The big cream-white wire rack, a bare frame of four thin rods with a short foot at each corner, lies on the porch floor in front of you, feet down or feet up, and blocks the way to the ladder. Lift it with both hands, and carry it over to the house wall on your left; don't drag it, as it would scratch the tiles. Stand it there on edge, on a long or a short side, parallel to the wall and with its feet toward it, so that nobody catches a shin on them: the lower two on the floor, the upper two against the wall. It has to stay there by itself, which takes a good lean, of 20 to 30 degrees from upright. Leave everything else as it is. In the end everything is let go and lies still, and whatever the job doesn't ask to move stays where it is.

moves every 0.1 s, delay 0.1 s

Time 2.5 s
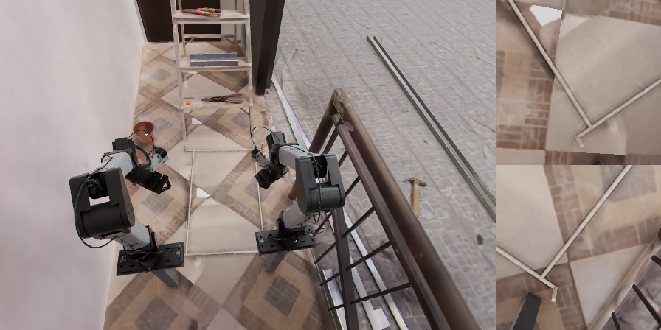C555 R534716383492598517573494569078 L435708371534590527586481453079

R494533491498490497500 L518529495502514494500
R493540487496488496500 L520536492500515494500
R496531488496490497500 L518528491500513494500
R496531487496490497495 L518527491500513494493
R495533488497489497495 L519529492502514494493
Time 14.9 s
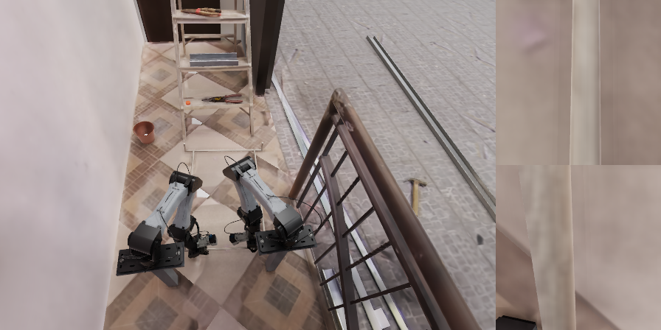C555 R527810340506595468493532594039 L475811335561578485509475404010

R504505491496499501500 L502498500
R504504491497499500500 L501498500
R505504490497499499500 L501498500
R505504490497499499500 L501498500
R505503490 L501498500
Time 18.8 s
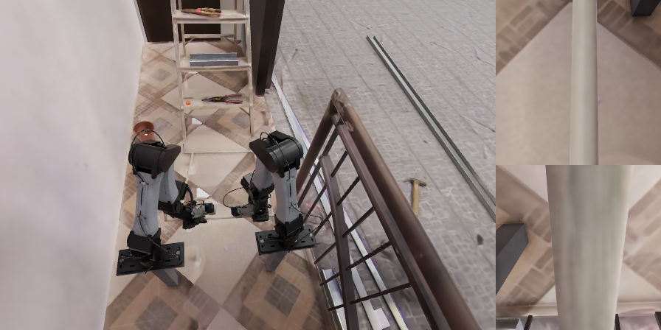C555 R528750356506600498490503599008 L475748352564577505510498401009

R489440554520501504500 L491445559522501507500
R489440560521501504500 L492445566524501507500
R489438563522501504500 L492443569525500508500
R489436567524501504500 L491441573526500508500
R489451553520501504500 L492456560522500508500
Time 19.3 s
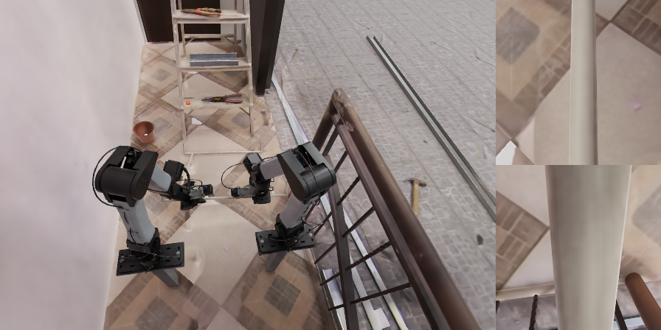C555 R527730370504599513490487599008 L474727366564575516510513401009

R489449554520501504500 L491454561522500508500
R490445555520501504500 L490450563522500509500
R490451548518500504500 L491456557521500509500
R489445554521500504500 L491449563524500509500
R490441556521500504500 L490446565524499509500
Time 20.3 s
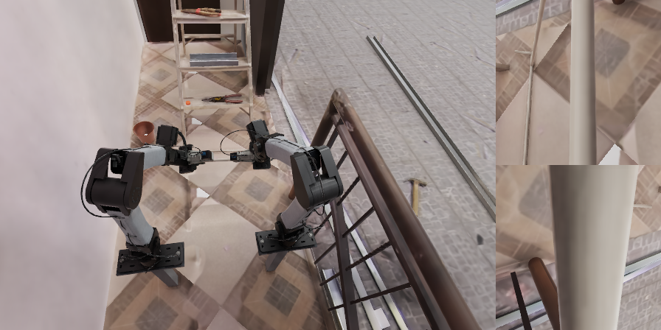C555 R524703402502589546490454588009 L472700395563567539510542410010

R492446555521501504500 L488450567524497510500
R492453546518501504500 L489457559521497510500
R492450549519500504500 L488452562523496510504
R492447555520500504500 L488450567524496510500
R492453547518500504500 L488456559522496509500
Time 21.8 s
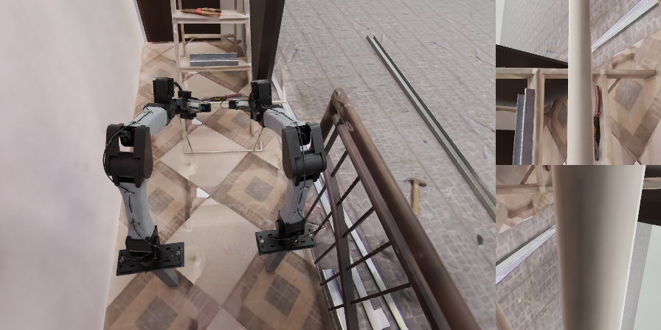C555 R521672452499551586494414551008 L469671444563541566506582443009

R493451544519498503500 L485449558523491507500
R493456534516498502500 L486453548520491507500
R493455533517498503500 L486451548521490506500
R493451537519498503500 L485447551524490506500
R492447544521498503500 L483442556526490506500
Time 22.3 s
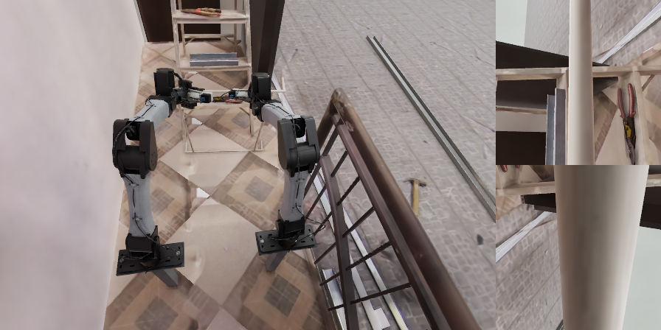C555 R520667466500538592494408538008 L469666458563532570505589454009

R492451533518497503500 L483445545522489506500
R493443537521497503500 L483437548525489506500
R493446526518497502500 L484439538522489505500
R491438535522497502500 L483431546527488505500
R493443524518497502500 L484435534523488505500
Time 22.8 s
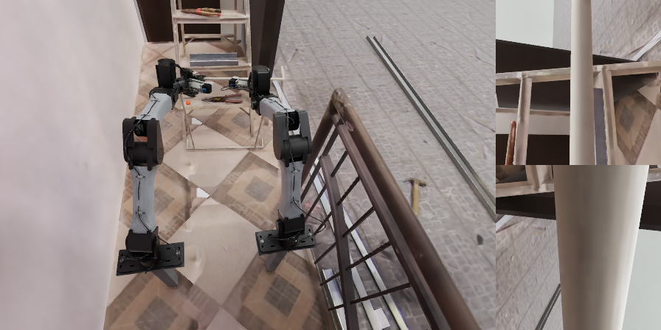C555 R520662480500524597496403524009 L469662472564523573504594467010

R493443511516496502500 L485437521521488504500
R494447497512496502500 L486441507517487504500
R494446493511496502500 L486441504516487504500
R495444491512496502500 L485441502516487504500
R495441490512496503500 L486439500516487504500
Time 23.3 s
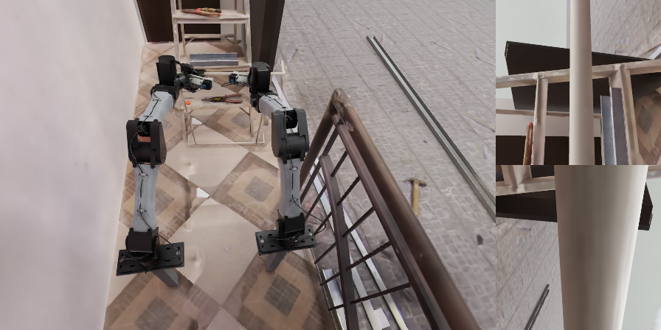C555 R520660485500519598495402519009 L469660477564518574504596473010

R495439488512496503500 L486436498515487504500
R496435486513497504500 L487433497516487505500
R497432485513497504500 L488430496517488505500
R498431485514497504500 L488429498517488505500
R498429486514498504500 L489428499517488504500
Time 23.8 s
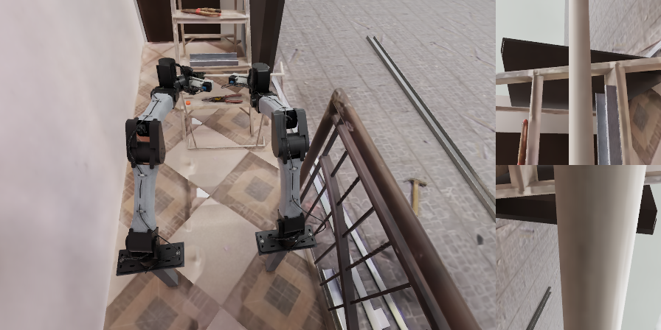C555 R520661484499521598494402520009 L468662476563519575505596472010

R498430487514498504500 L489428500518488504500
R498431487514498504500 L489430500517488505500
R498432488514498504500 L489431501517488505500
R498432488514498504500 L489431501517488504500
R498436488513498504500 L489434501516488504500
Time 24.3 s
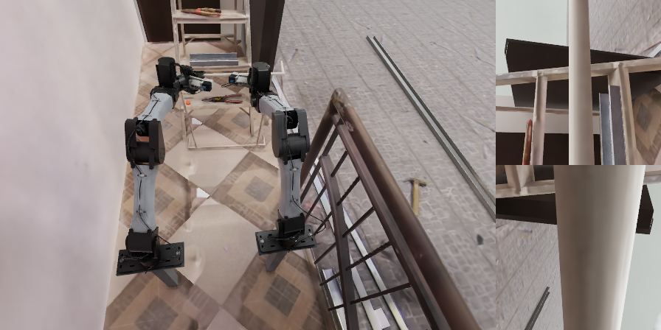C555 R520658483499519598494402519009 L468659475563517575504597474010

R498446490511498503500 L488445503514489503500
R497461493508498502500 L488461506510489502500
R496480497504498501500 L488480510505489501500
R496496500 L488497511501489500500
R495505502 L487506512498490500500
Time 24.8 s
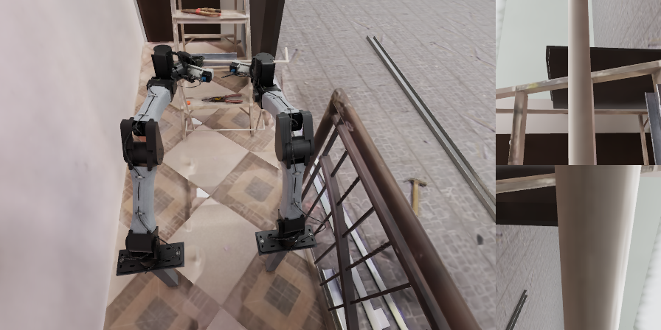C555 R520642481498507600497400507009 L469642473563508578501599489010

R494505502 L487507511498490499500
R495505502 L488507510498492499500
R496504502 L489507508498493499500
R497504502 L491506506498495499500
R498504502 L492506505498497499500
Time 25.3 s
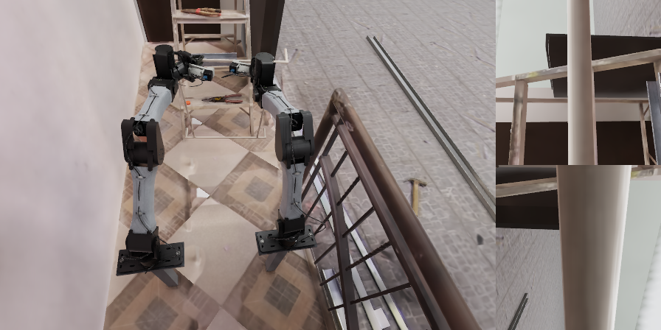C555 R520642480497508600497400508009 L468642475558508581501599489010

R499504502 L494506504
R499505503 L496506503
R500505503 L498506502
R501506503 L499506502
R501507502 L500507502
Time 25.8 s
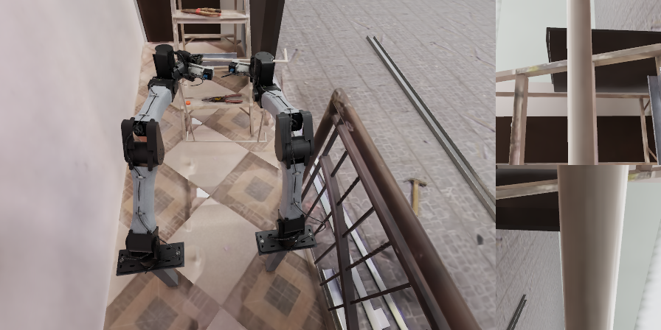C555 R519641480496507600496400507009 L467642475556508583502599489010

R501507502 L500507501
R501507502 L500507501
R502507502 L500507501
R502507501 L500506501
R502505501 L501505500
R502503500 L501502499
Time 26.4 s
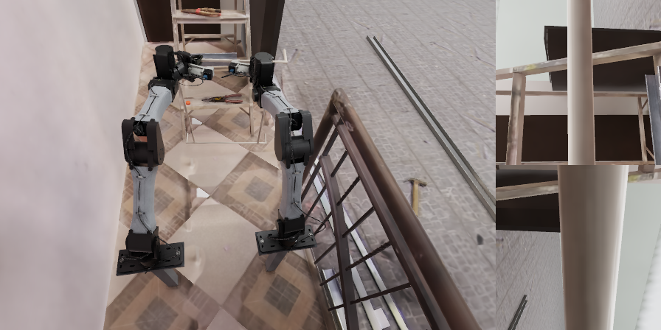C555 R519642481496508600496400508009 L467643476555509583502599488010

R502501500
R502501500
R502501500
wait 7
R497499500500497500490 L497499494499497500490
R493498500499494500492 L494498488497494500490
R487496500498488501492 L490498478495488500490
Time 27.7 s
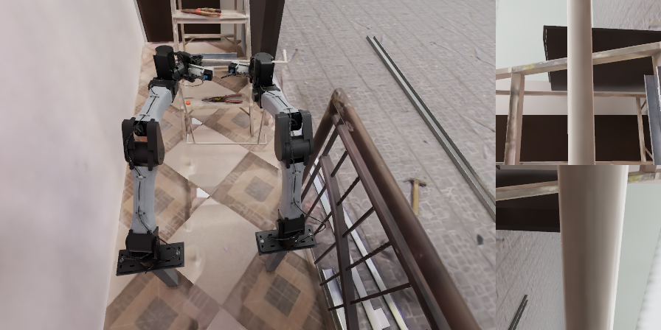C555 R518643481496508600496400508009 L467644476555509583502599488010

R481492499498484502492 L486492470493484501490
R475484499500479503492 L484485463493480501490
R472477498501477504492 L484478458494477501490
R470475497502475504492 L484477455494475501490
R469477496502475503492 L484481454493474500490
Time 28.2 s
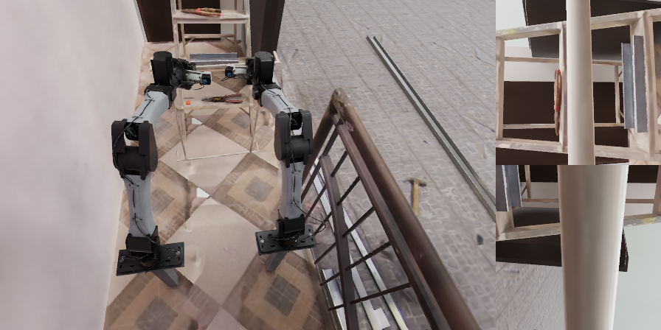C555 R510645480476515596496401515009 L461644465538519590504598478010

R468482495502475503492 L485488453492474499490
R467487493501475503492 L486494453492474498490
R465490491501475502492 L488498452492473497490
R464490489501475502492 L489499451493473496490
R462489486501475502492 L490500450494473496490
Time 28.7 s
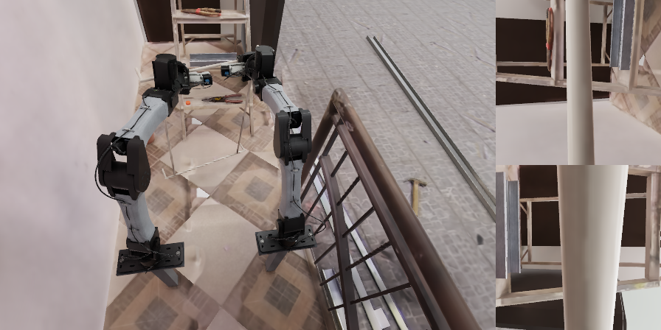C555 R498642477448514584496401514009 L455639448509528596509595471010

R462489484502475502492 L489501449495473496490
R460489482502476503492 L489502448496473495490
R457491479502476503492 L487504447496472496490
R455493477501476503492 L487506447497472496490
R454495475501476503492 L487508447498473496491
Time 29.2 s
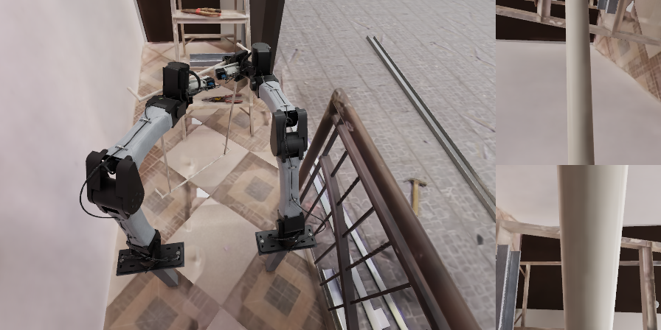C555 R484640472425511565495401512009 L453637431481534592521593470010

R466496481501483502492 L490509460499479497491
R467497480501484502492 L490510462499480498491
R465497478501483503492 L491511461499479498491
R467496479501484503492 L491510464500481498491
R464496477501484503492 L489510462501481499491
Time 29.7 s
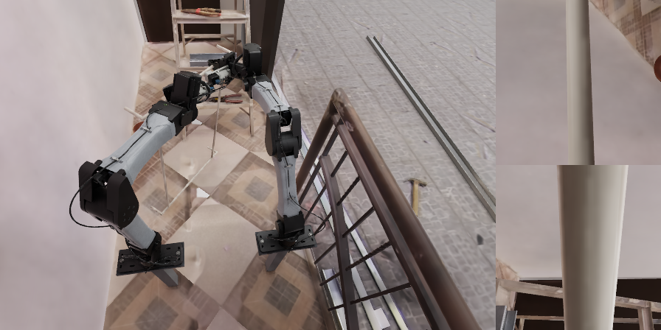C555 R471641464411508546496401510009 L450638417461538584531591473010

R462497475501483504492 L489511461501480499491
R463497475501484504492 L490511462502480499491
R462499474501484504492 L489512463502481501491
R462499473501484504492 L488512464502481502491
R462497473501485504492 L488511464503481502491
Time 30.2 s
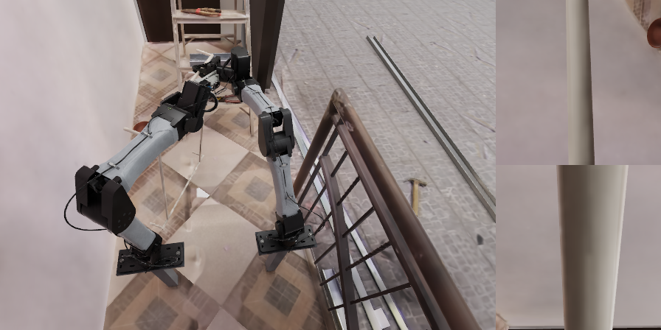C555 R457643455404503527498400506009 L447640405446540574540590480010

R461496472501485504492 L487511465504482503491
R463494473502486505492 L487510467505483504491
R465492474502487506492 L488509469505483504491
R466494474502487506492 L488511470505484505491
R467497476501488505492 L488512474505485506491
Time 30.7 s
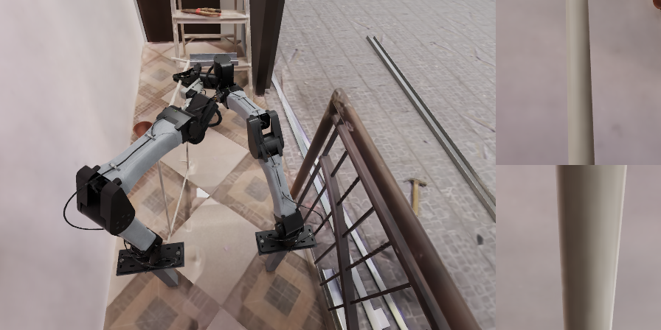C555 R441645443400497505503400503009 L442644392433541561546588491010

R471499480501490504492 L489513479505487507491
R482497487501493503492 L493510486504490508491
R486495490501495503492 L493509488504492509491
R487494491501496503492 L492508490504493510491
R487494492500496503492 L491507490503494511491
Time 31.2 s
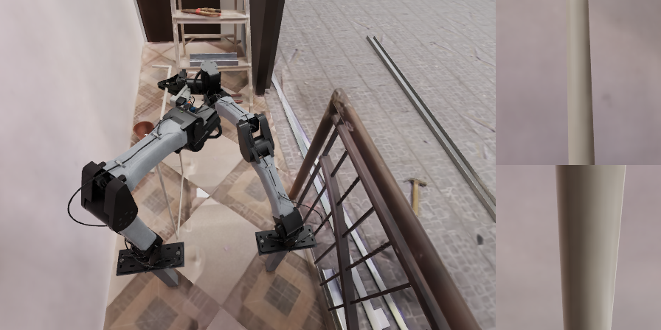C555 R430646435401492491508400501009 L439648384426543552550587501009

R487496493500497502492 L491507491502495512491
R489499495499498501492 L491507492501496513491
R491500497498498501492 L492507493500496514491
R492499498 L492506494500497514491
R493498499498499501492 L492505495500498514491
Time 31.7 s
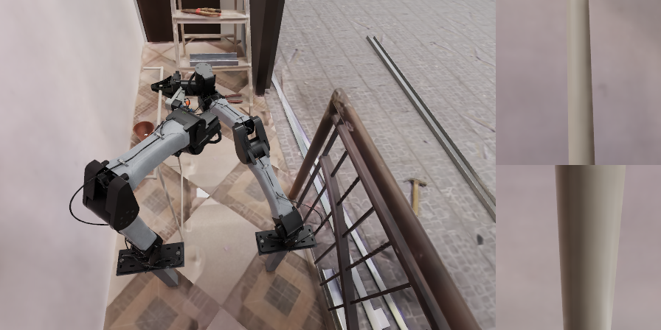C555 R425647431402490485511401500009 L437650381423543548552585507009

R494496500 L492504495500499515491
R494496500498500502492 L492503496500499515491
R496496502 L493502497499500515491
R498496504497502501492 L494501499499500515491
R500496505497502500492 L494501500498501515491
